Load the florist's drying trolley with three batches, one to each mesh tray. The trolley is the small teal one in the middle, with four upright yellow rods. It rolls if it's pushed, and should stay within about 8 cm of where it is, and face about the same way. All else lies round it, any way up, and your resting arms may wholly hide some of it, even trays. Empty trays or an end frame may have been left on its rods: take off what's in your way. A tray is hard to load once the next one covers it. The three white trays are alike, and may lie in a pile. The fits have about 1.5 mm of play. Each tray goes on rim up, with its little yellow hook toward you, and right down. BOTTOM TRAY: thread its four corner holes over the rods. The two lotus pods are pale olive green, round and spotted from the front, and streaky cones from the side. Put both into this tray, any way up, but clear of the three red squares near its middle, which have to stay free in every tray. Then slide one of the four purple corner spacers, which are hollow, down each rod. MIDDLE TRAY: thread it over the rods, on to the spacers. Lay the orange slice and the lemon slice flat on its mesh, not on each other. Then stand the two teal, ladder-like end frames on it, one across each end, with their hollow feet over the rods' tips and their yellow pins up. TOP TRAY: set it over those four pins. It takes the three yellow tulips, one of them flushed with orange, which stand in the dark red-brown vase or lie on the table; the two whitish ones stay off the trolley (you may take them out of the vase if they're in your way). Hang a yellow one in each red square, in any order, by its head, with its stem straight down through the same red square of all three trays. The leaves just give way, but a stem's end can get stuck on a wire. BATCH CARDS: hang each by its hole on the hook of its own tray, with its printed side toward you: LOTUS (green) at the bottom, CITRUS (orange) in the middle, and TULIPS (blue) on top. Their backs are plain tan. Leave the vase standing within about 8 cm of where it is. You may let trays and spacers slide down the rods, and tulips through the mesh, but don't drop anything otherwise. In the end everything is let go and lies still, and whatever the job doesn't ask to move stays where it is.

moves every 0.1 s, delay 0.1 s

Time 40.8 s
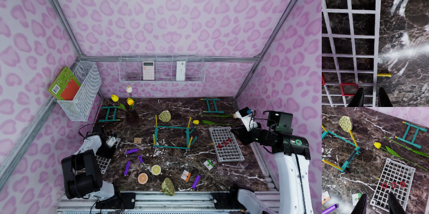C551 R587647337469570565590500543027 L418716330498600501597502477020

L503509495498500498500
L502509495
L502509495
L503508495
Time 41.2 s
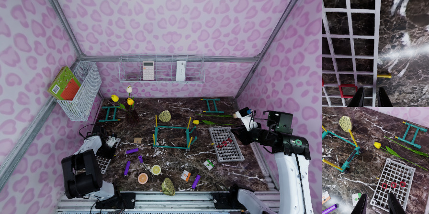C551 R587647337469570565590500543027 L418716329498600501597502477020

L503506496
L503506496
L504503493497500498500
L505500491496499497500
L505495491496499497500
L504490491496499498500
L504487492497499498500
L501484498500499499500
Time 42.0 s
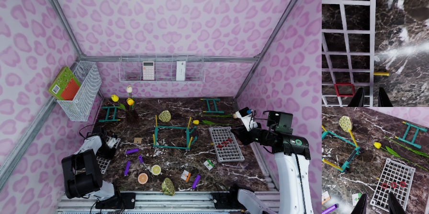C551 R587647337469570565590500543027 L419716327500600498597500477020

L499485503
L499487505503499501500
L499489504
L499490504
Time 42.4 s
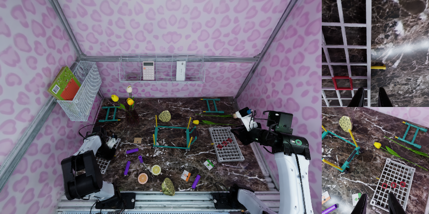C551 R587647337469570565590500543027 L419715327500600497597499477020

L498490504
L498491504
L498492504
L499495503
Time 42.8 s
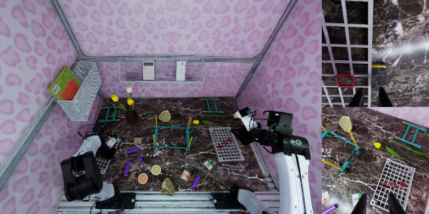C551 R587647337469570565590500543027 L419713327500600498597500478020

L500498501
hold
hold
hold
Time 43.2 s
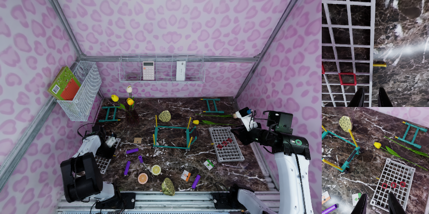C551 R587647337469570565590500543027 L419712328499600499598500478020

hold
L499502502501501500500
L499505504
L498508504502502499500
L498510505
L499511503
L500513500
L501515498
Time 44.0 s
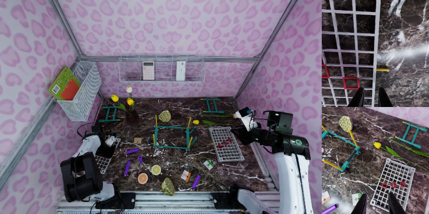C551 R587647337469570565590500543027 L418713330499600502598501478020

L502517495498502499500
L502517494497502499500
L502516494497501498500
L502514494497502498500
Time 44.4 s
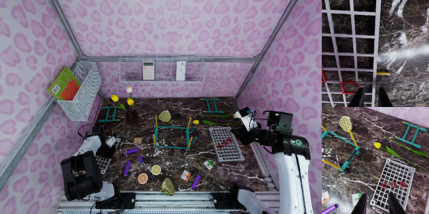C551 R587647337469570565590500543027 L418715329499600502598501478020

L502512494497502499500
L502511494497502499500
L502510494497501499500
L502510494497501499500
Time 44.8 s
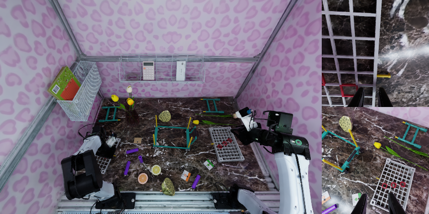C551 R587647337469570565590500543027 L418715330499600502597501478020

L502510494497501499500
L502509494
L501506496
L502506495
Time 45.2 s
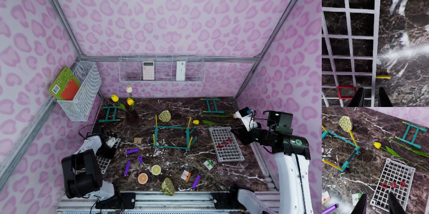C551 R587647337469570565590500543027 L418716329500600501597501478020

L502506494
L502503492497501499500
L503500490496501499500
L503496489496501499500
L502491489496501499500
L502488491497501500500
L500485495
L498485501
L497487503502500502500
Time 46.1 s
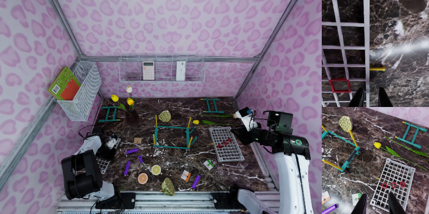C551 R587647337469570565590500543027 L420716326501600497597498477020

L497489503503500502500
L497490503502500502500
L497491503
L498492502
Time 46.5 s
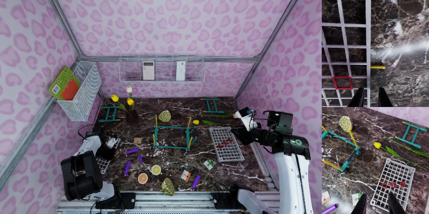C551 R587647337469570565590500543027 L419715327501600498597499477020

L498493503
L498494502
L498497502
hold
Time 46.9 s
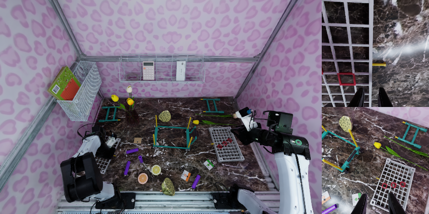C551 R587647337469570565590500543027 L419713327500600499597500477020

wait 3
L500505502501500499500
L500510504
L500510504502500499480
L501510502501500498480
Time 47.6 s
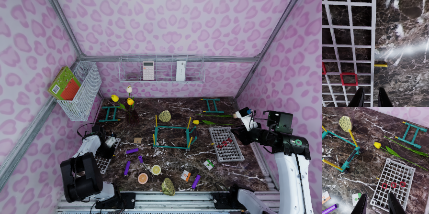C551 R587647337469570565590500543027 L418713328499600500597501477013

L502509499500500498494
L503509497
L503509496
L503509496498500497500
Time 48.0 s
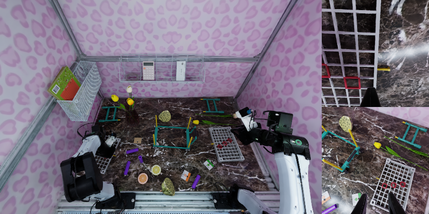C551 R587647337469570565590500543027 L418713329498600502597502477000

L504503494497500497500
L504496493497500498500
L504486492497500498500
L504477492497500498500
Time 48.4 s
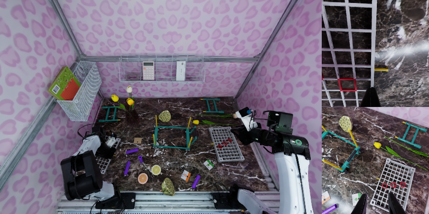C551 R587647337469570565590500543027 L419714328501600499597499477000

L501471500500500500500
L498467507504500501500
L498476505503500501500
L500484502
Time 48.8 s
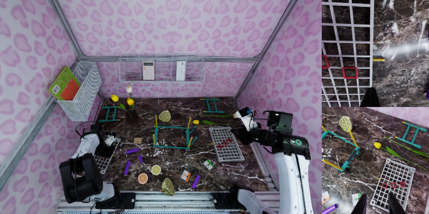C551 R587647337469570565590500543027 L419708328501600499597499477000

L501491499
L500492500
L499492502
L499492502
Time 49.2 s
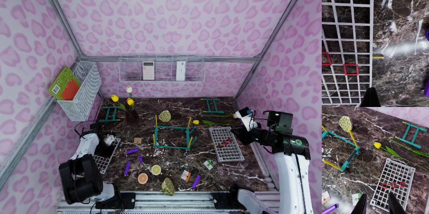C551 R587647337469570565590500543027 L419707327501600498597498477000

L499492503
L499494502
L500497501
hold
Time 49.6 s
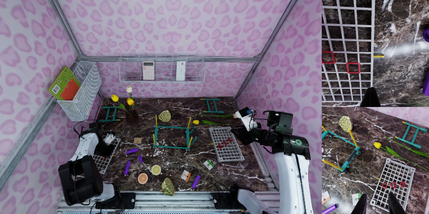C551 R587647337469570565590500543027 L419705328501600499597499477000

hold
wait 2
L500503502501500501514
L499506503502500501508
L498510504502500501512
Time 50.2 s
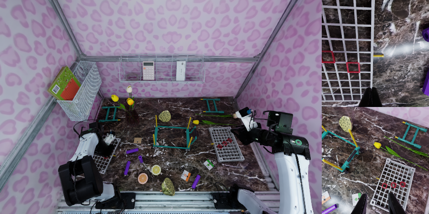C551 R587647337469570565590500543027 L419705328501600499597499477007

L498515504502500501505
L499519501501500501509
L500522499
L500519498
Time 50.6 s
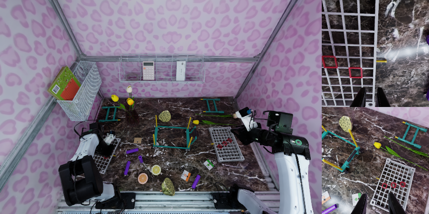C551 R587647337469570565590500543027 L418707329500600503597501477017

L500518498
L500517497
L500518496
L501516496
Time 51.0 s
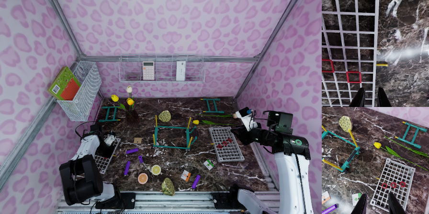C551 R587647337469570565590500543027 L418710329499600503597501477018

L501516494496500499500
L501516493496500499500
L502516492496500499500
L502514493496500499500
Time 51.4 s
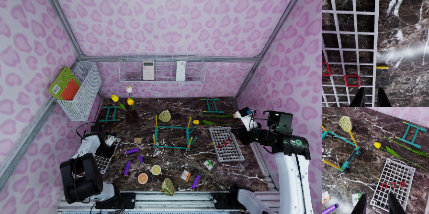C551 R587647337469570565590500543027 L418712329500600503597501477018

L501511494497500499500
L501510495
L501510495
L501510495
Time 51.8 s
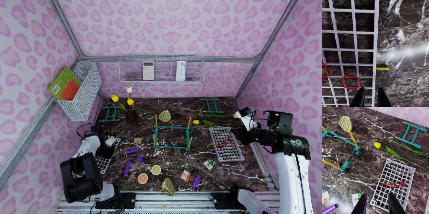C551 R587647337469570565590500543027 L418713329500600502597501477018

L501508495
L501505497
L500502499
hold
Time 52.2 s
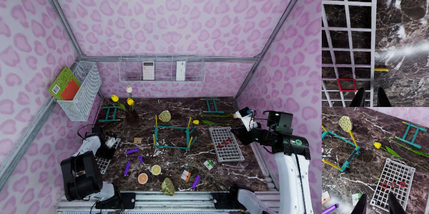C551 R587647337469570565590500543027 L419715328500600500597500477018

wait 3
L500501499
L500503499498500500500
L501504499
L501505500497500499500
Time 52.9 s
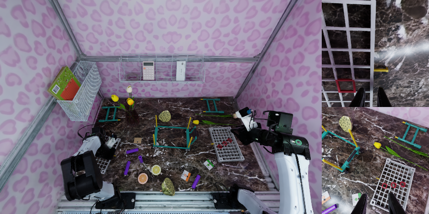C551 R587647337469570565590500543027 L419716327501600499597499477018

L500504501
L500503501498500500500
L500503501
L500502501498500500500
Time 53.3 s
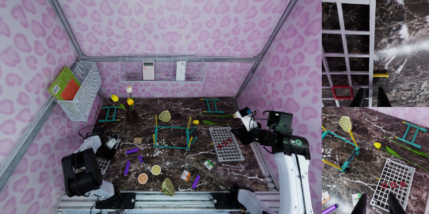C551 R587647337469570565590500543027 L419717327502600497597498477018

L500502502
L500502502498500500500
L500502502
L499502502
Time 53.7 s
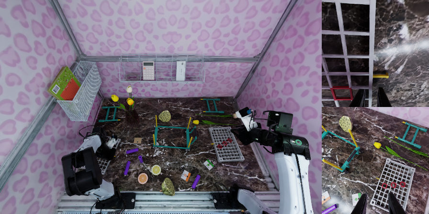C551 R587647337469570565590500543027 L419718327502600496597497477018

L499502502
L500502502
L500502502
L500502502
L499502502
L499502502
L499502502499500500482
L500502502499500500482
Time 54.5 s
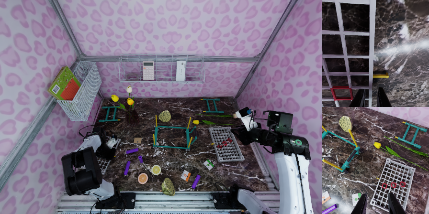C551 R587647337469570565590500543027 L419718327502600496597497477013

L502502501499500499494
L501502501
L501502500
L501502501
L502500499
L503498498498500499498
L503493496
L504488495497500498498
L503483495
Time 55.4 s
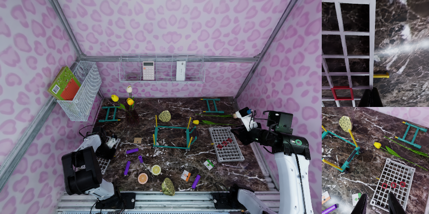C551 R587647337469570565590500543027 L418717327502600495597497477004

L503478496498500499498
L502477499501500500498
L500476503503500501498
L499479505504500501498
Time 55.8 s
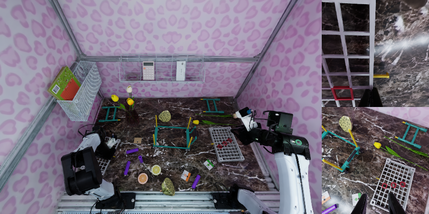C551 R587647337469570565590500543027 L419715326503600492597495477004

L498483507504500501498
L499487505504500501498
L499488505503500501498
L499488505504500501498
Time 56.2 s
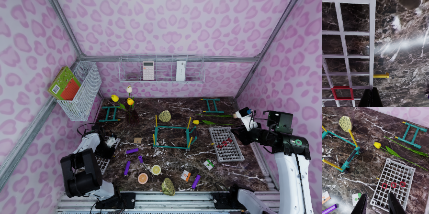C551 R587647337469570565590500543027 L419713326503600492597495477004

L499488505504500501498
L499490505504500501498
L499493504
L500498502
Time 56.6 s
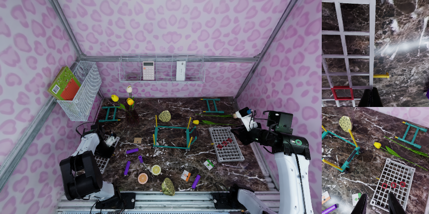C551 R587647337469570565590500543027 L419710327503600495597496477004

hold
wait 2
R489495502499501506500 L502494499
R479490505497501512500 L504487498
R467483508495500518500 L507480502504500499498
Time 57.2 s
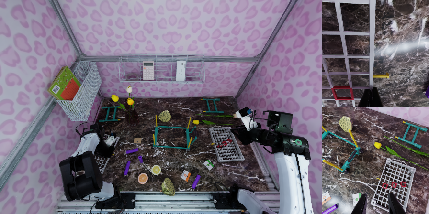C551 R586647337468570564590502543027 L419709327503600495597496477004

R461477509494500522500 L509476505507500499498
R465479507495500520500 L509480505507500499498
R463479504494499520500 L512481505510500498498
R460478502493498519500 L515481506512501498498
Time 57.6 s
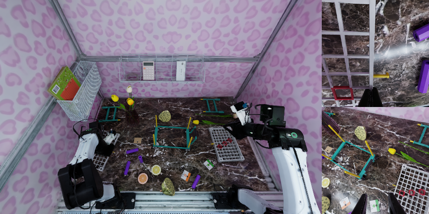C551 R576642340456567560588518543027 L421702328503600503597498475004

R461479502494497518500 L515482507512501499498
R460479500492497518500 L518484505513501498498
R460479498491497518500 L519487503513501497498
R462479498491497516500 L518490501512501497498
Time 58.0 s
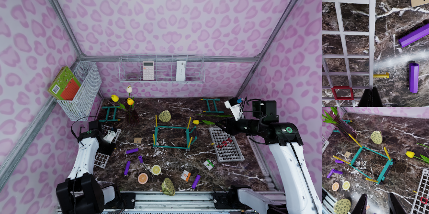C551 R564637340444563554582535545027 L425695330503599517596501472004

R461479495490497516500 L519489502514502497498
R459479493489496516500 L520488504515503497498
R462481492489496515500 L518490504514502497498
R461481490488496515500 L518488505515503496498
